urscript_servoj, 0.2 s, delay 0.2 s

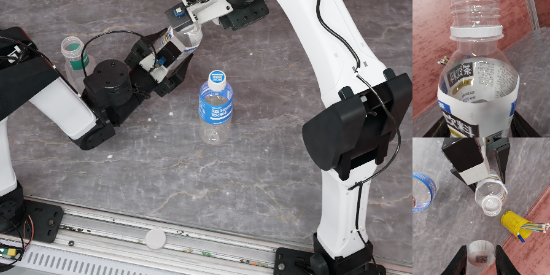R joints 35 113 129 -84 -6 -95, 345 -38 262, 25 30 -92, 70 60 38, 29. L joints -39 108 28 79 -15 27, 364 52 130, 90 -43 -2, -39 -79 -48, 62. Camera -171 -105 847, 44 8 -90, 18 -98 1
servoj([0.6055, 1.9777, 2.2555, -1.4617, -0.1109, -1.6522]) # right
rq_move(173) # right
servoj([-0.6860, 1.8845, 0.4914, 1.3791, -0.2644, 0.4722]) # left
rq_move(80) # left

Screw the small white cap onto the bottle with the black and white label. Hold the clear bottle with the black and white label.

servoj([0.6379, 1.9561, 2.1883, -1.3503, -0.1529, -1.7776]) # right
rq_move(202) # right
servoj([-0.6917, 1.8826, 0.5070, 1.3935, -0.2615, 0.4771]) # left
rq_move(130) # left
